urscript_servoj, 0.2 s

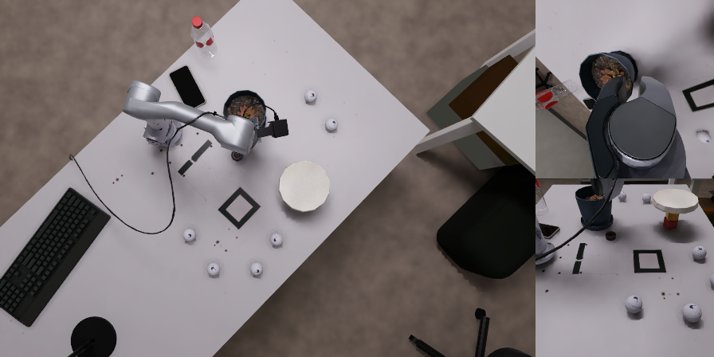R joints 24 99 -79 72 16 62, 227 168 144, -16 24 -96, 77 -58 -27, 32. Camera 424 42 1324, -5 5 -100, 74 68 0
servoj([0.4235, 1.7335, -1.3852, 1.2545, 0.2835, 1.0757])
rq_move(176)

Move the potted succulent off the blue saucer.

servoj([0.4446, 1.7354, -1.3067, 1.1726, 0.2843, 1.0959])
rq_move(177)
